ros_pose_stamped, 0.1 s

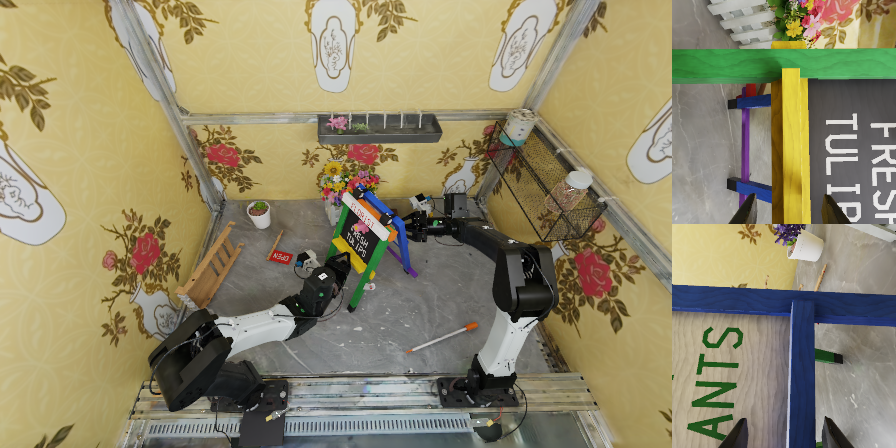R 424 -128 206, 17 96 -22, 21 -25 -94, 43. L 313 43 196, 87 -43 -24, 14 -25 96, 39. Camera -140 64 889, 65 0 -76, -1 -100 -1
right_pose: {position: {x: 0.4243, y: -0.1277, z: 0.2060}, orientation: {x: -0.781, y: -0.031, z: -0.133, w: 0.610}}
right_gripper: {position: 0.0429}
left_pose: {position: {x: 0.3134, y: 0.0433, z: 0.1957}, orientation: {x: 0.699, y: 0.362, z: 0.368, w: 0.494}}
left_gripper: {position: 0.0387}

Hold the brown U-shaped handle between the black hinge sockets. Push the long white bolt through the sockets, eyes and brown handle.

right_pose: {position: {x: 0.4206, y: -0.1384, z: 0.2012}, orientation: {x: -0.785, y: -0.020, z: -0.117, w: 0.608}}
right_gripper: {position: 0.0433}
left_pose: {position: {x: 0.3026, y: 0.0500, z: 0.1993}, orientation: {x: 0.696, y: 0.369, z: 0.372, w: 0.491}}
left_gripper: {position: 0.0392}
